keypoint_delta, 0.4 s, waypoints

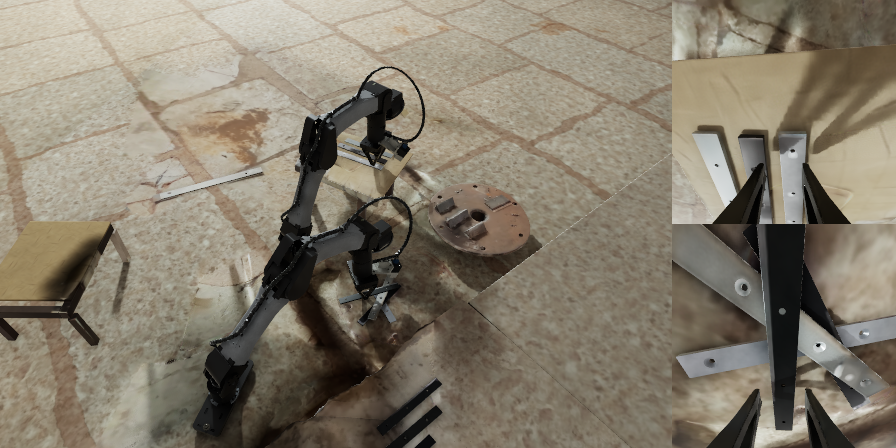R 82 1086 767, 7 99 -10, 26 -12 -96, 41. L 130 904 1163, 4 100 3, -53 5 -85, 34. Camera 1112, 0 72 69, 100 0 0

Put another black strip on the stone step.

R504507498503500509506501501 L482453480525501526519490518
